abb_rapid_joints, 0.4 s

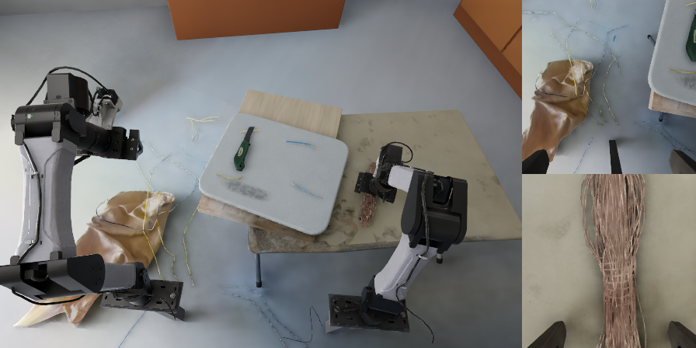R joints -8 110 60 -20 3 6, 390 -368 -7, 32 -8 -94, -26 -97 0, 78. L joints 11 77 99 -84 8 10, 278 346 312, 46 -3 -89, -2 -100 3, 92. Camera -130 -11 907, 52 2 -85, 7 -100 2
T_ROB_R: MoveAbsJ [-8.0,110.3,60.3,-19.8,2.9,5.9], vmax, fine, tool0;
T_ROB_R: g_MoveTo 78.0;
T_ROB_L: MoveAbsJ [11.3,77.2,98.6,-84.2,7.8,10.2], vmax, fine, tool0;
T_ROB_L: g_MoveTo 92.0;

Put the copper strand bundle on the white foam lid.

T_ROB_R: MoveAbsJ [-8.6,110.5,59.7,-18.9,2.2,4.5], vmax, fine, tool0;
T_ROB_R: g_MoveTo 77.6;
